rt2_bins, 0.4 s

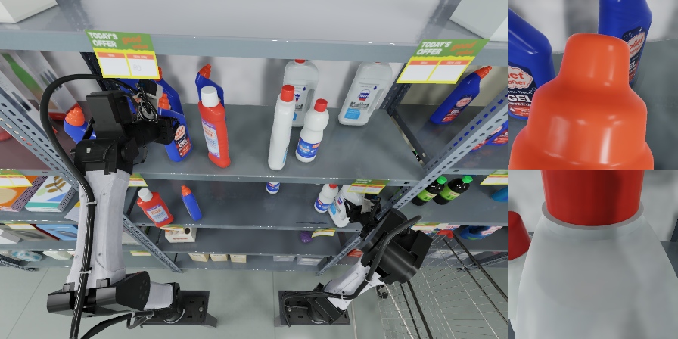R 369 -427 161, 94 19 -28, 18 -98 -6, 44. L 406 220 524, 90 -24 -38, -25 -97 1, 40. Camera -70 -11 898, 63 -2 -78, 0 -100 2

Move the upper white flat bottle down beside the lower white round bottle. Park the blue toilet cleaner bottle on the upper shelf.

0 128 128 126 128 127 128 255 127 128 127 129 128 128 255
